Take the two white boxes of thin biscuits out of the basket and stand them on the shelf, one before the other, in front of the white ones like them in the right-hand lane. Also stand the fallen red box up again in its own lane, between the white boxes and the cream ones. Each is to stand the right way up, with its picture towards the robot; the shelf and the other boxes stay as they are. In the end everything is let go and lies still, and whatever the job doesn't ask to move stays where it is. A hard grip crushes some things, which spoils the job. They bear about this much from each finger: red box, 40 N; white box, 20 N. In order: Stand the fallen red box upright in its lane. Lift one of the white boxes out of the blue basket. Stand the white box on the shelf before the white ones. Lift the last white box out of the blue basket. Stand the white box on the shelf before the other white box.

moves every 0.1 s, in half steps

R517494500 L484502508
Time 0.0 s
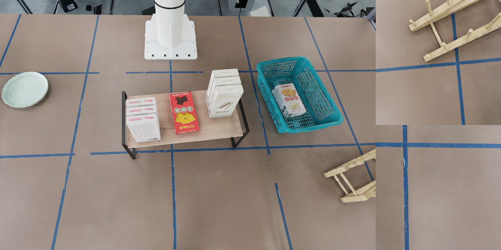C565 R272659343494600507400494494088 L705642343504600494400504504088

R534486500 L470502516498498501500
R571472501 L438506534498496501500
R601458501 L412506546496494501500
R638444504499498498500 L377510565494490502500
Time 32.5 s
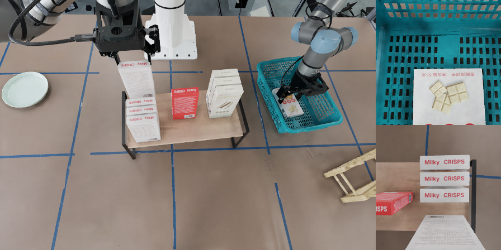C565 R469609343500600500401500487076 L625696370505598483403500476088

L500508500
L500508500
L500508500
L500506500
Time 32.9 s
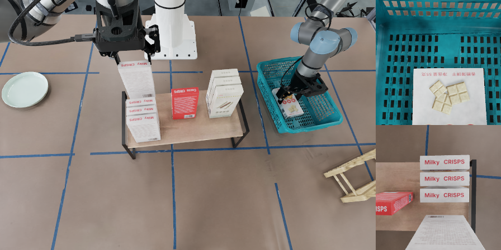C565 R469609343500600500401500487076 L625697370505598483403500476088

L500506500
hold
hold
hold
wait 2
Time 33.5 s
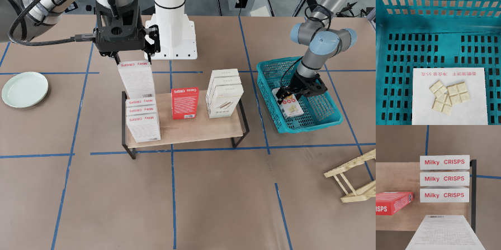C565 R469609343500600500401501487076 L625698370505598483403500475088

R500516496 L500498500501500502488
R502532489 L500498500500500500488
R504560477 L500498500500500500488
R506584470499502503500 L502496499
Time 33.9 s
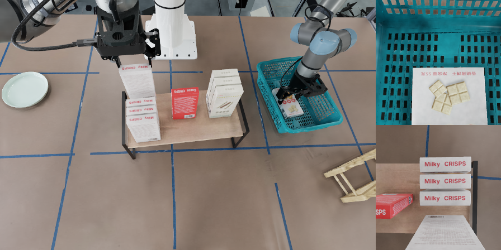C565 R470612341501600500401501487076 L625698370504598483403500476078

R504592466 L502488499500500500495
R504592466 L500480500
R502580471 L500456500
R502568478 L500436500
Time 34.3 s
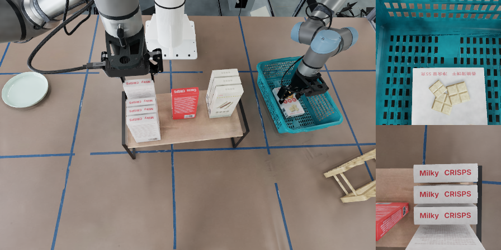C565 R470623337500600500401500488076 L625695370505598483403500475076

R502556482 L500412500
R501544487 L500394500
R501532491 L501388502
R500522496 L501388502
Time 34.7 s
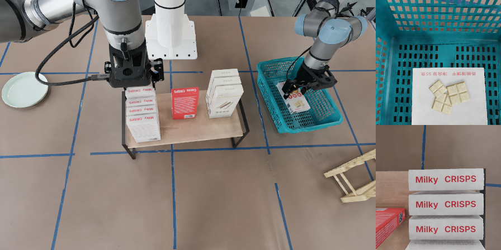C565 R471628335500600500401500488076 L625684370504598483403500475076

R499514498 L501406502
R498508501 L501424502
R498506501 L501448502
R498504501 L500468500
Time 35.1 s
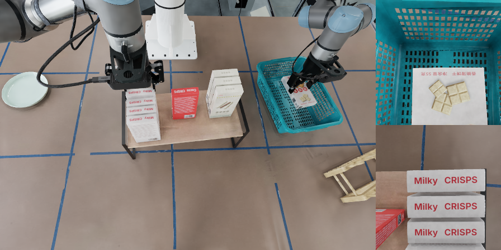C565 R470629335500600500401500488076 L625674370504598483403500475076

L500482500
L500492500
L500496500
hold
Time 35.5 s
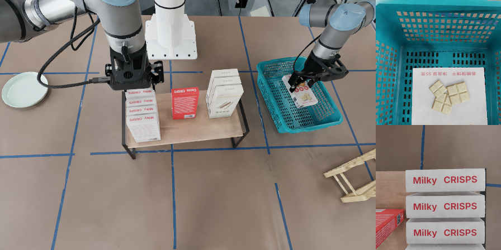C565 R470629335500600500401500488076 L625673370504598483403500476076

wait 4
R500500500
R500502500
R502504499
R502506499
R502508499
R500510500
R500510500
R500510500
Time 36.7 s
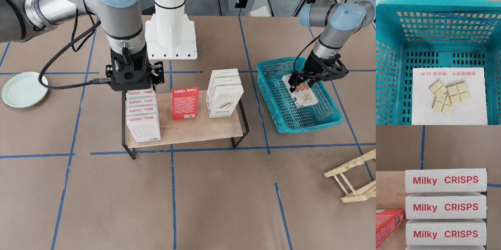C565 R470630335500600500401500488076 L625673370504598483403500476076

R500510500
R500510500
R500510500
R500510500
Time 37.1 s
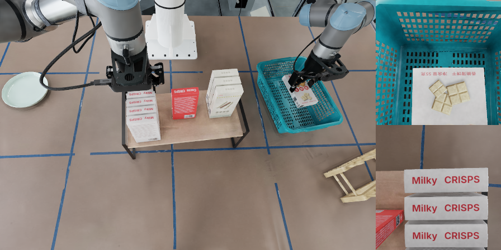C565 R471631335500600500401500488076 L625673370504598483403500476076

R500510500
R500512500
R500500500
R500500500
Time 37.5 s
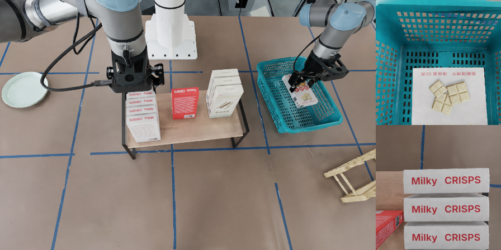C565 R471632335500600500401500488076 L625673370504598483403500476076

R500496500
hold
R500496500500500500512
R500496500500500500512
R500496500500500500512
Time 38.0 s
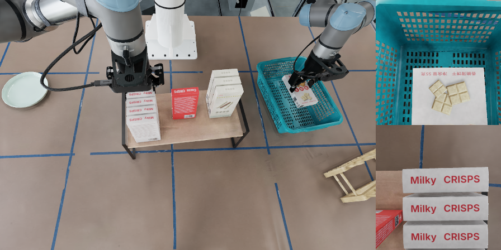C565 R470632335499600500401499488080 L625673370504598483403500476076

R502496499500500500512
R502496499
hold
hold
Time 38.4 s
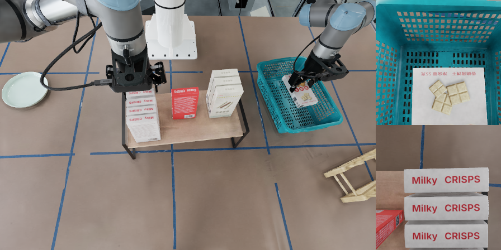C565 R471631335499600500401499488087 L625673370504598483403500476076

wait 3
L500480500500496504500
L500462500498492507500
L498424501495484515500
L498390501493476522500
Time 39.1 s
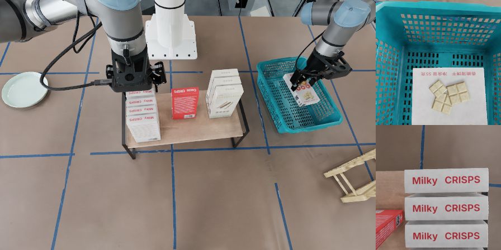C565 R471631335499600500401499488087 L625669370502598483404497472076

L492348501490466531500
L487316499489458540500
L467298497491450550500
L449286496492444559500
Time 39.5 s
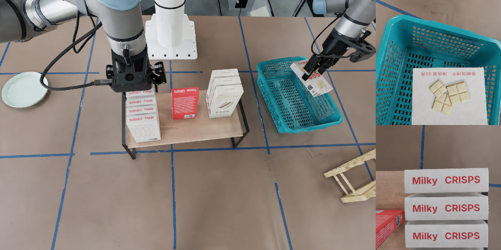C565 R471631335499600500401499488087 L623649369490597478412481457076

L416292493497438567500
L390300490502434574500
L358324487507432581500
L334342483511432586500
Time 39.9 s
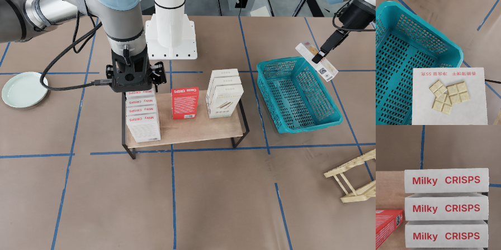C565 R471631335499600500401499488087 L611625368469591472436458436076

R498482501 L312368483516434588500
R498464501 L297388482519436589500
R501426502500504500500 L288406481521438590500
R505390502499508498500 L283416479524438592500
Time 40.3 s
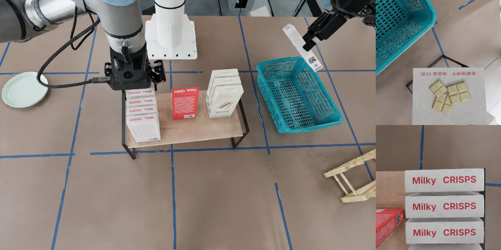C565 R470629335499600500401499488087 L590612365449579466469446422076

R515368511499528498500 L278424479524440593500
R525354521499546498500 L278428477524440593500
R541358536499572498500 L274436474526446593500
R554364546499594498500 L274444472527448590500
